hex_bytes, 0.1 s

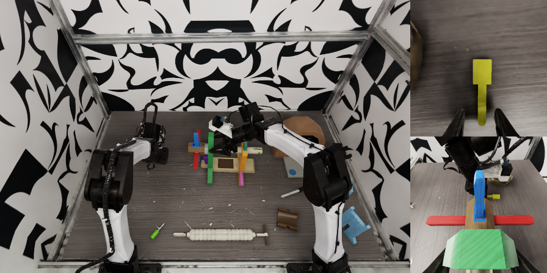R 26 710 543, -86 50 4, 5 0 100, 64. L -202 859 574, 3 92 40, 100 0 -9, 34. Camera 882, 0 78 63, 100 0 0

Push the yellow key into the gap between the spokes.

8008008008008008007227FD8068258008008009F2
